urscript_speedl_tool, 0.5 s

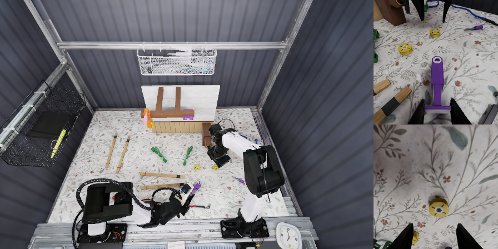R 156 839 437, -2 100 1, 58 2 -81, 52. L 15 860 283, 63 43 64, 71 1 -70, 29. Camera 891, 0 77 64, 100 0 0

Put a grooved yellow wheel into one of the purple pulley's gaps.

speedl(in_tool([-0.001, 0.001, 0.002, 0.00, -0.01, 0.01]), a=5) # right
rq_move(111) # right
speedl(in_tool([0.000, 0.000, 0.000, 0.00, 0.00, 0.00]), a=5) # left
rq_move(179) # left
